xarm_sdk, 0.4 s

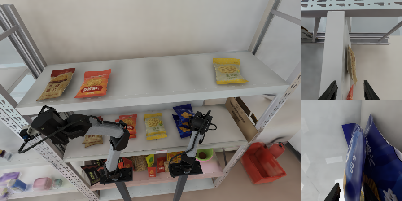R 363 -347 82, 96 14 -22, -23 1 -97, 39. L 86 441 571, 82 57 -4, 2 4 100, 45. Camera -421 8 1068, 72 -4 -69, -9 -100 -3
right.set_servo_cartesian([363.2, -346.8, 82.5, -102.9, 2.6, -82.1])
right.set_gripper_position(353)
left.set_servo_cartesian([86.0, 440.5, 570.6, 92.2, 1.0, 125.0])
left.set_gripper_position(408)

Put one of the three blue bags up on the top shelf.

right.set_servo_cartesian([375.1, -347.2, 78.7, -103.2, 3.8, -83.1])
right.set_gripper_position(362)
left.set_servo_cartesian([86.1, 440.2, 570.5, 92.2, 1.0, 125.0])
left.set_gripper_position(410)
